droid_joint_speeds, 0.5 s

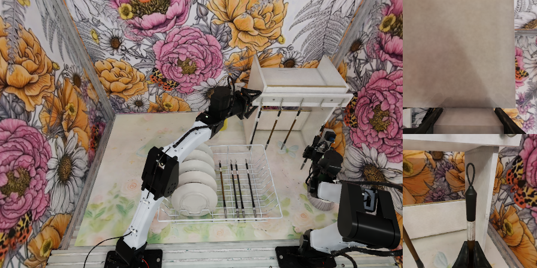R joints -17 84 25 57 0 0, 395 -424 195, 96 -29 -3, -29 -96 1, 7. L joints -38 133 125 8 26 -90, 492 -166 333, 44 -90 -1, 1 -1 100, 59. Camera -137 63 868, 65 -1 -76, -2 -100 -1

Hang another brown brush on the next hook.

[0.02, 0.11, 0.06, 0.06, 0.02, -0.01, 1.00, 0.00, 0.00, 0.00, 0.00, 0.00, 0.00, 0.50]
